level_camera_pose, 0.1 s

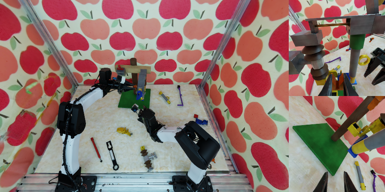R -12 673 458, -26 30 92, 69 -61 39, 28. L -74 544 536, 99 6 -9, -10 40 -91, 19. Camera 798, 0 76 65, 100 0 0
R497668365474530592569439539028 L482636384599506491490540409019

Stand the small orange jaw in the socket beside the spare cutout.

L484644386599508493490535407000
